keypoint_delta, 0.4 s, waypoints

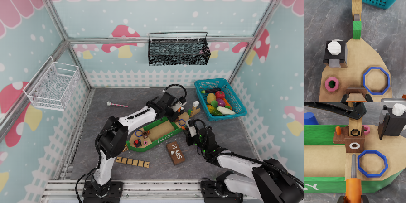R 198 787 412, -43 46 78, 87 -1 49, 15. L 149 740 499, 61 72 34, 49 0 -87, 16. Camera 886, 0 78 63, 100 0 0

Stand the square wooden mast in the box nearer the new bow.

R492486499500497498472499486 L488451495496498513512498487
